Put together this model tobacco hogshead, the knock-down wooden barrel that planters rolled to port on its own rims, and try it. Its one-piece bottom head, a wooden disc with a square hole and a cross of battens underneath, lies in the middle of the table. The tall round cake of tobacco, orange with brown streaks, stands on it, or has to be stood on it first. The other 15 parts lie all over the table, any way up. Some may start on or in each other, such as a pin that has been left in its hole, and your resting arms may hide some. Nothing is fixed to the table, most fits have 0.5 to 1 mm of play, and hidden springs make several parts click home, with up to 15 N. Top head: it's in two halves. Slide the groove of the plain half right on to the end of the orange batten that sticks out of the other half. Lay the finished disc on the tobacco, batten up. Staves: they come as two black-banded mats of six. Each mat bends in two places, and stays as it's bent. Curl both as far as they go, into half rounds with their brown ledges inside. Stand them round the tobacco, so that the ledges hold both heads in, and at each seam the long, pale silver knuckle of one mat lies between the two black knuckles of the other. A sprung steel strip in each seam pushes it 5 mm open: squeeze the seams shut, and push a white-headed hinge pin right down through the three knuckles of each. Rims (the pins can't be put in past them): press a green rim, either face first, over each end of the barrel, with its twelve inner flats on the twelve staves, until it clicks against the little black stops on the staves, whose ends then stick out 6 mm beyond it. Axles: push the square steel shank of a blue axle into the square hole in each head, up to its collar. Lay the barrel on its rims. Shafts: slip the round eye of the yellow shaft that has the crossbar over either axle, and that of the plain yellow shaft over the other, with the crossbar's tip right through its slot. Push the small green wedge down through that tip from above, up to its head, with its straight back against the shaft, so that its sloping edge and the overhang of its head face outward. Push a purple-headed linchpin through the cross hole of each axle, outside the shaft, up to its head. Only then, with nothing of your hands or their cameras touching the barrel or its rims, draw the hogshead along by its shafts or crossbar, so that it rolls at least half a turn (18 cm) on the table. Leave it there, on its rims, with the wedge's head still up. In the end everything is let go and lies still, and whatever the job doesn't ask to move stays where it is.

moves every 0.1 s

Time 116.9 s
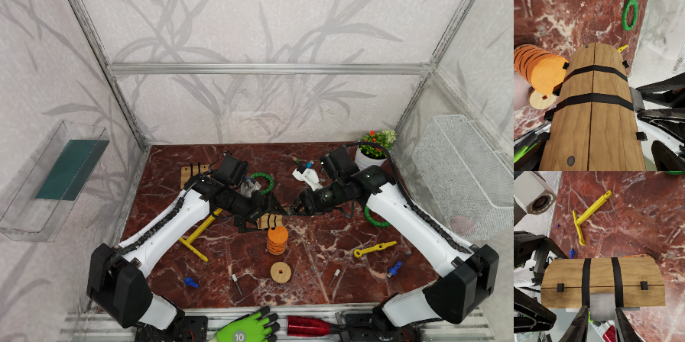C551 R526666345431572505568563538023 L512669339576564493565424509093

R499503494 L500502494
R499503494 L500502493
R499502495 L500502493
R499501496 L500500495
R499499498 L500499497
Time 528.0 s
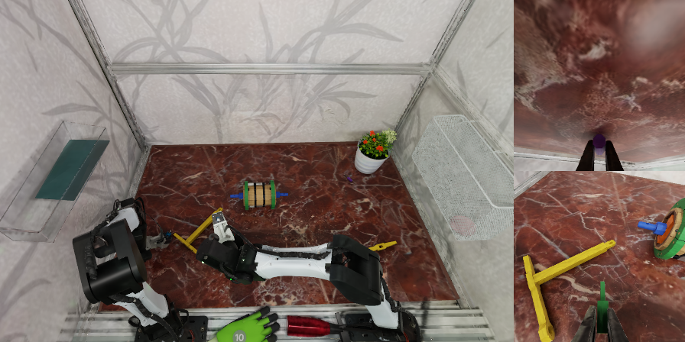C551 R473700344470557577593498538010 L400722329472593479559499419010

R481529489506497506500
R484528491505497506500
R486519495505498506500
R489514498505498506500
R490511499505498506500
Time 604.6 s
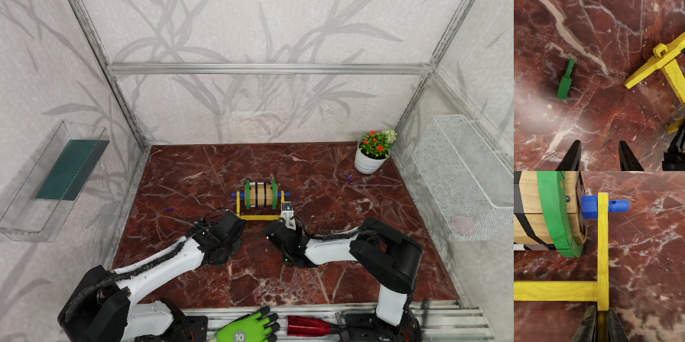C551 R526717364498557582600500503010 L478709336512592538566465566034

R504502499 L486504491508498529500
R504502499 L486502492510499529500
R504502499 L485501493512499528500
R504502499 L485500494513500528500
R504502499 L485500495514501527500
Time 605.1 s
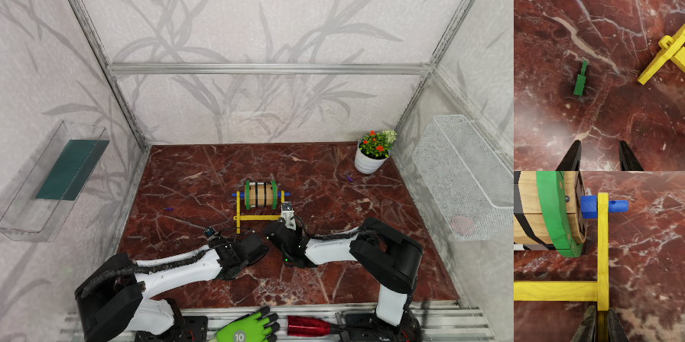C551 R526717364498558582600500503010 L478711331488587549579478558034

R503502499 L485500496515503527500
R503502499 L485500496517504526500
R503502499 L483501496517505527500
R503502499 L480503497518506527500
R503502499 L478504499518507527500
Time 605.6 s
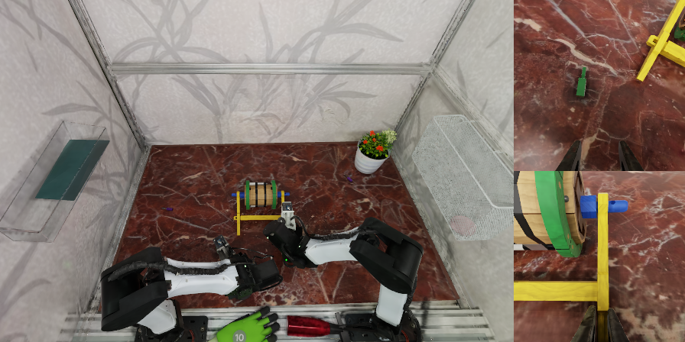C551 R526717364498558582600500502010 L478712329476572565588488547034

R503502499 L480501501515505521500
R503502499 L484499505512503516500
R502502499 L486499508510502513500
R502502499 L486501509509503513500
R502502499 L485503508509503514500
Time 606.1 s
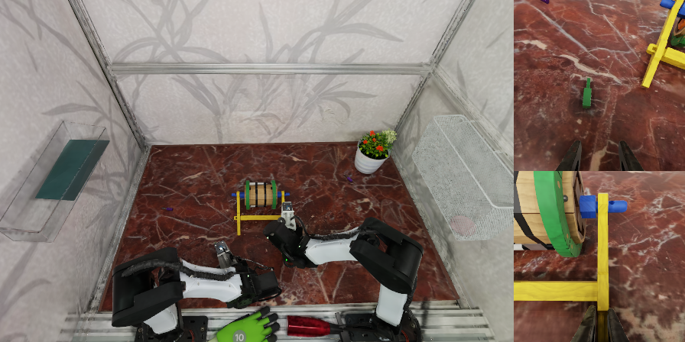C551 R527717364498558582600500502010 L475714330472562573590491542034

R502502499 L487502507507503513500
R502502499 L489500505505502512500
R502502499 L490498504504502511500
R502502499 L489498502503501511500
R502502499 L488499502502501511500
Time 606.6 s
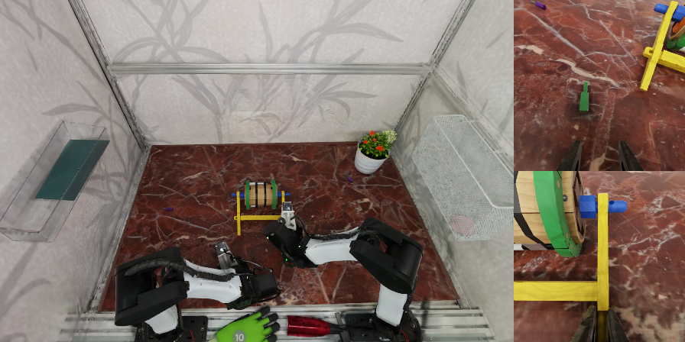C551 R527717364499558582600500502010 L475714331473559576591491540034

R502502499 L487499501502501512500
R502502499 L488499501502501510500
R502502499 L491499500501500508500
R502502499 L494499500500500505500
R502502499 L497499500
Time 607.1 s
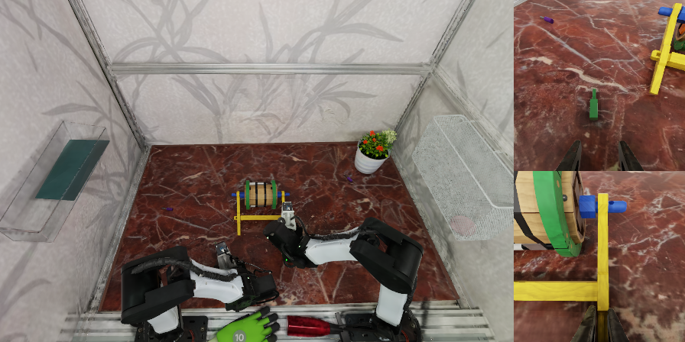C551 R527717364499558582600500502010 L472714331468555577592499539034

R502502499
R502502500
R502502499 L502500500
R502502499 L502500500
R502502499 L502500500
R502502499 L502500500
R502502499 L502500500
R502502499 L502500500
R502502499 L502500500
R501502499 L502500500
R501502499 L502500500
R501502499 L502500500
R502501500
R501501500
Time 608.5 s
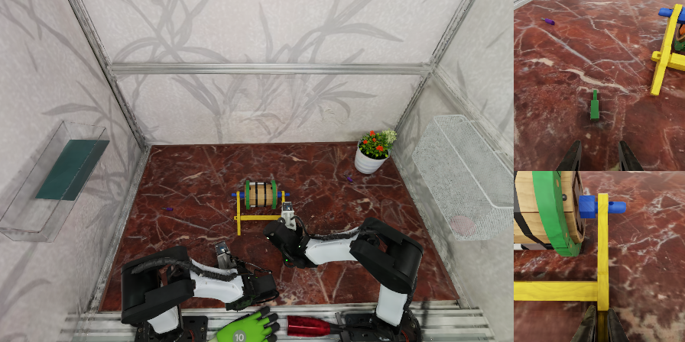C551 R527717364499558582600499502010 L472713331467554577592500539034

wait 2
L501498495
L502496492
L501495490
L497499493
L492502497499498501500
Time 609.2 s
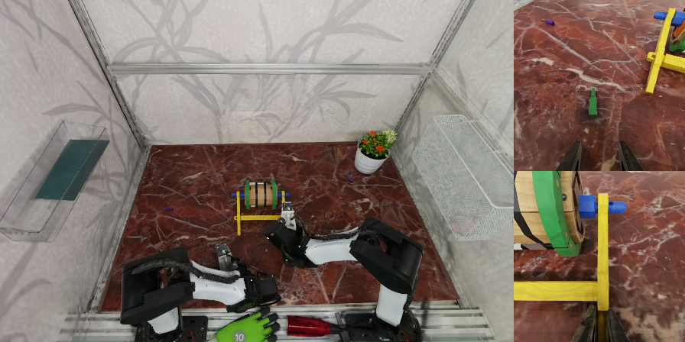C551 R527717364499558582600499502010 L473712330468554578592498539034

L490505500498497501500
L489506501498498502500
L489506501498498502500
L491506500
L493506499
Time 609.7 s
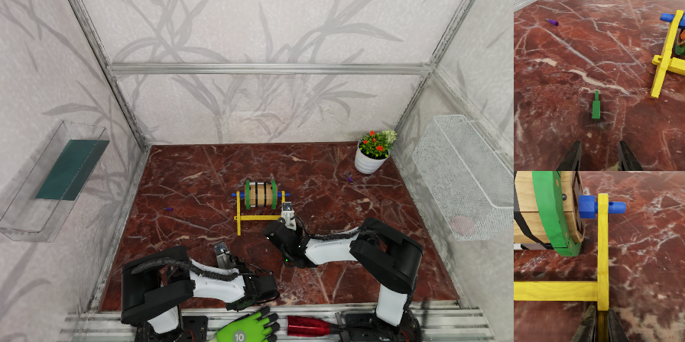C551 R527717364499558582600499502010 L472712331466554577591498541034

L494505498
L494505498
L494505497
L494505497
L495504498
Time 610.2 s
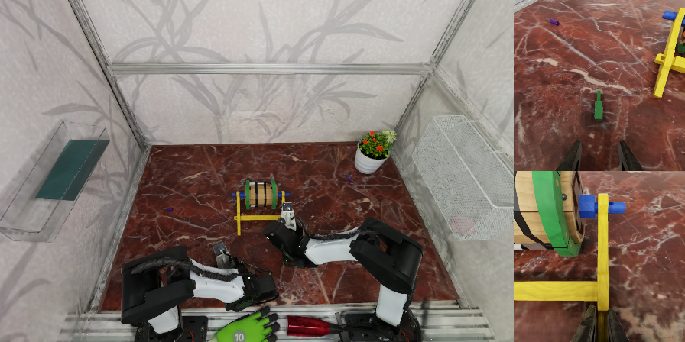C551 R527717364499558582600499502010 L471713331466554577591500541034

L497503498
L499502499
hold
hold
hold
R500500500500500500504 L497505508
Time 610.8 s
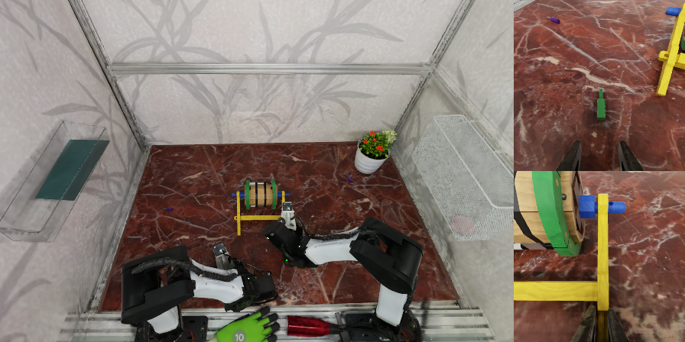C551 R527717364499558582600499502010 L470714330466555576591500541034

L495509514
L495511517
R500499500 L501509516502502499500
L506505512503503498500
L505503511503503499500
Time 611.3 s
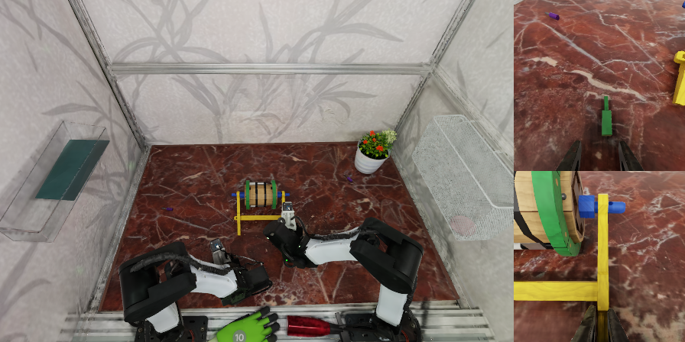C551 R527717364499558582600499502010 L467718335465556575591501542034

L503503511503502499500
L501503512
L502502511
L502502510
L502503510
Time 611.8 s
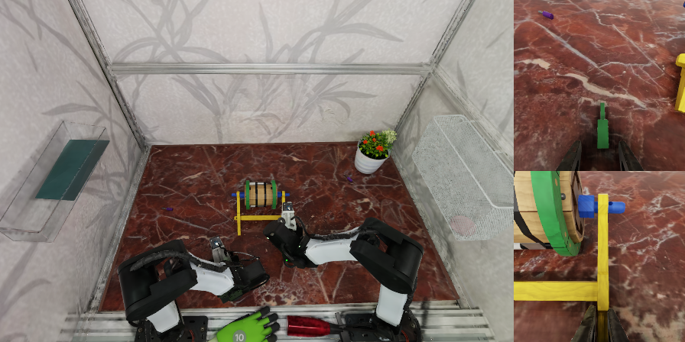C551 R527717364499558581600499502010 L466720338466556576591500541034

L501502508
L502500506
L503499504
L502499503
L502499503
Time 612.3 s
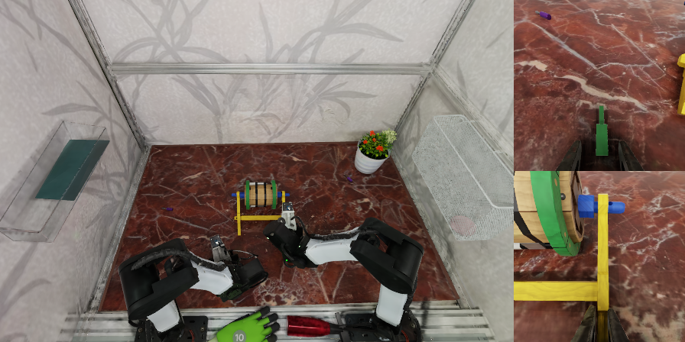C551 R527717364499558581600499502010 L466720339466556576592500540034

L501499502502500500494
L501499502501500500494
L500498502501499501488
L500498501501499501488
L500498501501500501488
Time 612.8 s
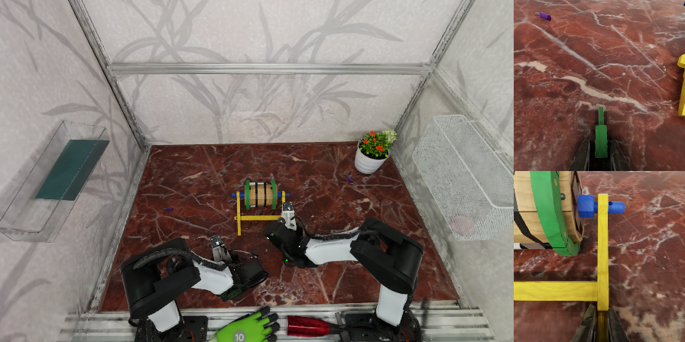C551 R527717364499558581600499502011 L466720339466555576592501540017

L502498501501500499490
L502498501501500499491
L502498501501500499494
L502498501501500499494
L502498501501500499495
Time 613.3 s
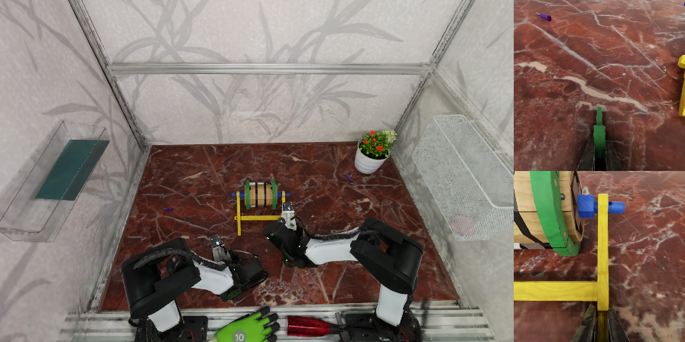C551 R527717364499558581600499502011 L466720339466555576591501540009

L502498501501500499495
L502498501501500499504
L502499501
L501499501
L501499501
L501490502499499498500
L501481502497497497500
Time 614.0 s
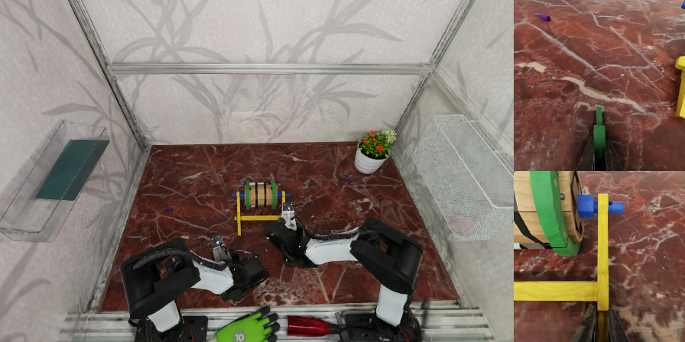C551 R527717364499558581600499502011 L467719340466555577591499541009

L502477503493494492500
L499481501487492489500
L497490498482490487500
L497495495479490486500
L500498495479490484500
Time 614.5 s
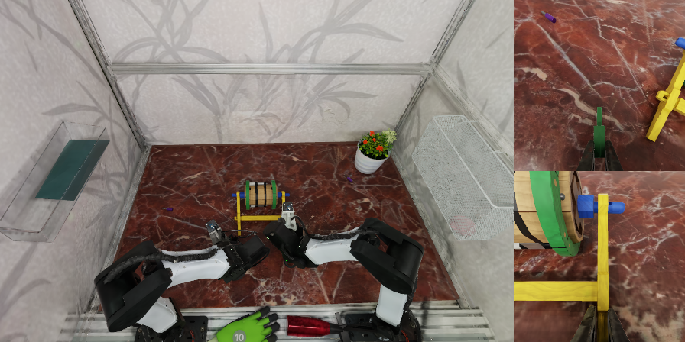C551 R527717364499558581600499502011 L468709344467566567584489553009

L500502492483494488500
L500505490487498492500
L501508488491500496500
L501506491493500497500
L501505494495500497500
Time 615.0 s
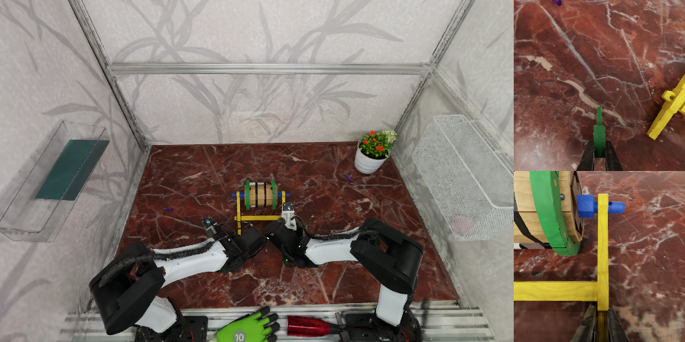C551 R527717364499558581600499502011 L468709343468574559581489557009

L502504495495501497500
L502503496497500497500
L501501498
hold
hold
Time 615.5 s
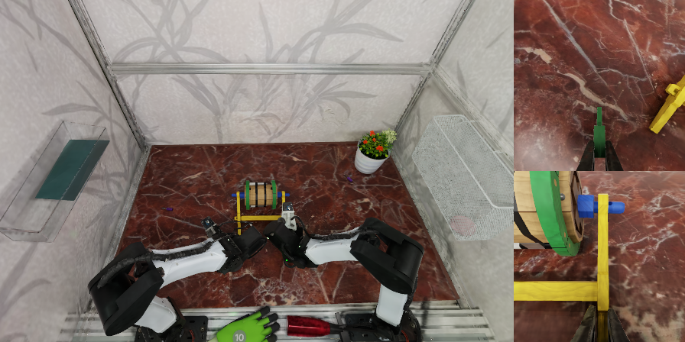C551 R527717364499558581600499502011 L468710342470577557581489557009

hold
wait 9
L491495503498498497500
L482490505496496493500
L483489508493493487500
L490492507490494485500
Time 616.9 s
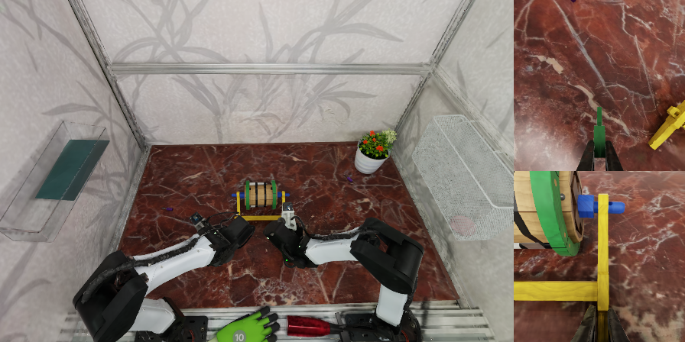C551 R527717364499558581600499502010 L462706344472580553573482565009

L501497506488495483500
L508499506487496482500
L513500505487495480500
L515501506486495480500
L517504505486494479500
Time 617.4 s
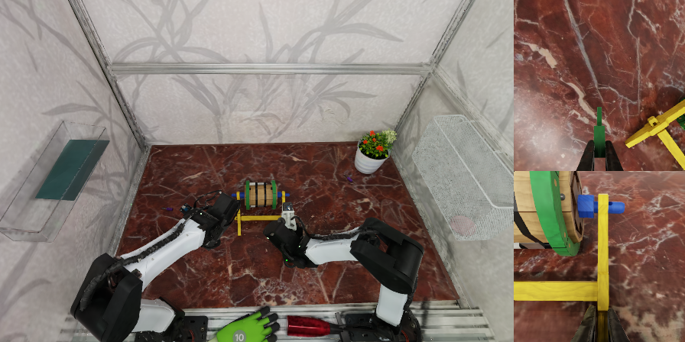C551 R527717364499558581600499502010 L462703349486590542560474576009

L518505505485493479500
L520505504485492478500
L522503505486492478500
L523503505486492477500
L523503505486491477500
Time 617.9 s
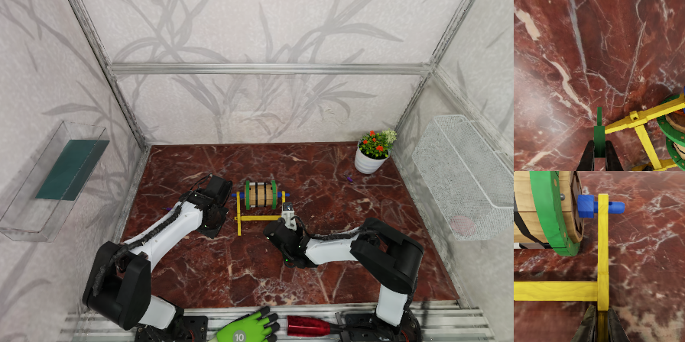C551 R527717364499558581600499502010 L467702353505596529542472586009

L523503506486491477500
L524503506486491476500
L524502506486491476500
L525501506486490476500
L526500507486490476500
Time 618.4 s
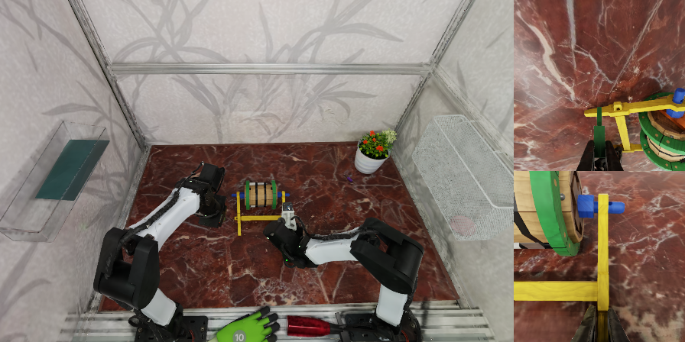C551 R527717364499558581600499502010 L472701358525595519522475594009

L526500507486490475500
L526499507486490475500
L525499507487491476500
L522499504490494481500
L519502504492496484500
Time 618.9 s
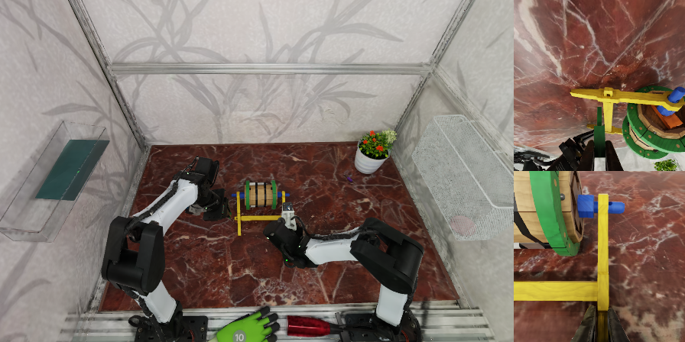C551 R527717364499558581600499502010 L477700361543589513504484599009

L516505504494497487500
L514508506495498489500
L513507506496499491500
L512508505497500492500
L511509505498500493500
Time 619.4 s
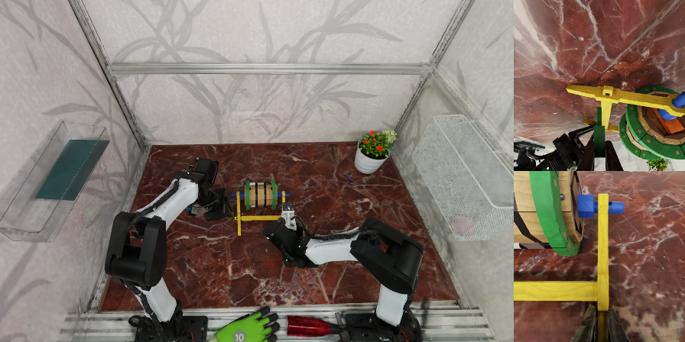C551 R527717364499558581600499502010 L479702362548587511500487599009

L510509505498500494500
L509509503498501494500
L508508500497501495500
L508507499498501495500
L508506498497501495500
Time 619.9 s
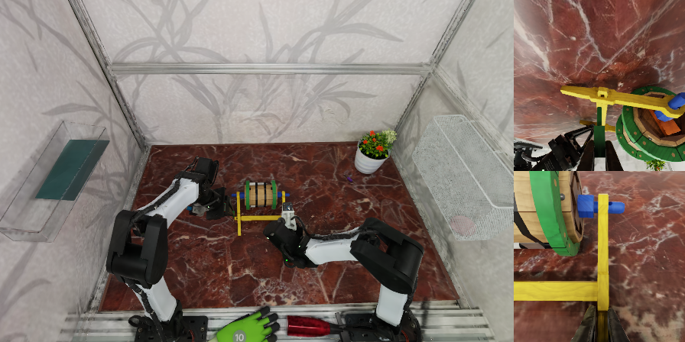C551 R527717364499558581600499502010 L480703364549586512499486599009

L508507498497501495500
L507507497497501495500
L506507497497501496500
L504505497498501497500
L502504497
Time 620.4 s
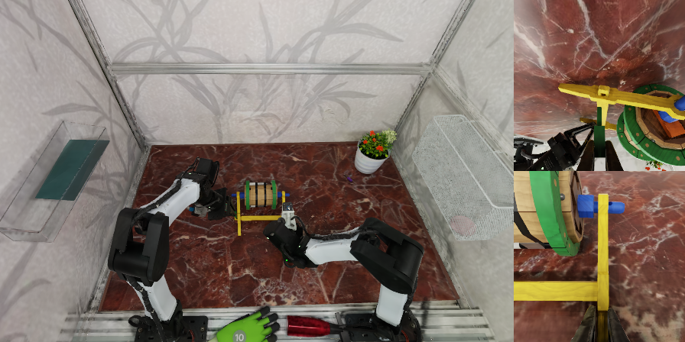C551 R527717364499558581600498502010 L481704364553584511500488599009

L501503498
L500502499
hold
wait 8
L497500505506500501500
L495500510512500501500
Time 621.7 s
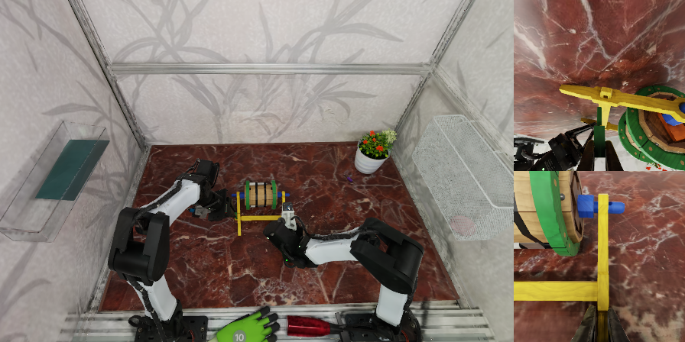C551 R527717364499558581600498502011 L482706363553584510500488599009

L493498515517500501500
L493491521523501501500
L495487525523501501500
L497489526520501501500
L500492527517501501500
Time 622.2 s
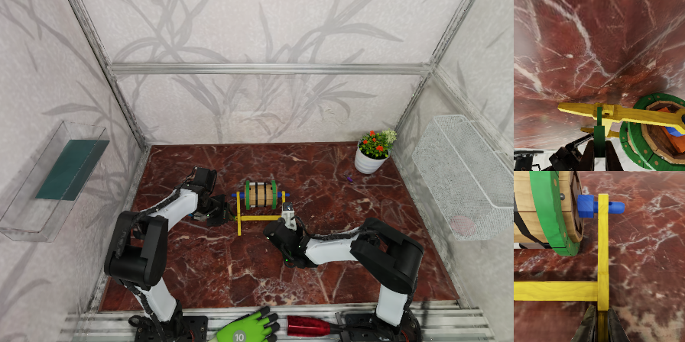C551 R527717364499558581600499502010 L480710363554583517500480598009

L502494528516501501500
L507493527515500501500
L511492526514500501500
L513489524514501500500
L515485523514501498500
